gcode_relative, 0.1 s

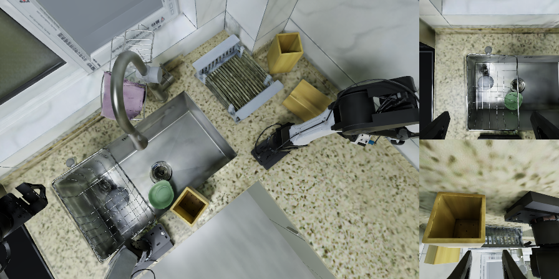R -55 -484 115, 58 20 -79, -32 95 1, 37. L 270 357 317, 45 1 -89, 0 -100 -1, 95. Camera 39 -16 822, 16 -12 -98, -61 -79 0

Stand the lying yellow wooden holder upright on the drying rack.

T1 G91 G1 X-1.7 Y0.0 Z-2.5 A0.5 B-0.9 C-1.4 S36.5
